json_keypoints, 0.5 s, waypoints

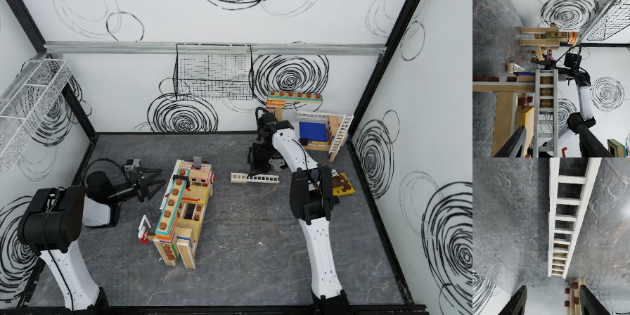R 495 -122 77, 9 40 -91, -99 -2 -10, 50. L 400 187 148, 44 -90 0, 1 0 100, 53. Camera -131 -49 897, 64 -2 -77, -1 -100 1
{"right": {"points": [484.7, -170.7, 185.9, 529.9, -121.5, 80.3, 460.6, -122.8, 73.1]}, "left": {"points": [346.5, 294.8, 148.0, 400.1, 187.3, 184.1, 399.5, 187.2, 111.6]}}

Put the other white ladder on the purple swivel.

{"right": {"points": [486.4, -171.3, 177.9, 530.1, -124.3, 70.6, 460.5, -125.2, 64.7]}, "left": {"points": [349.8, 294.4, 143.8, 401.9, 186.3, 179.7, 401.9, 186.3, 107.8]}}
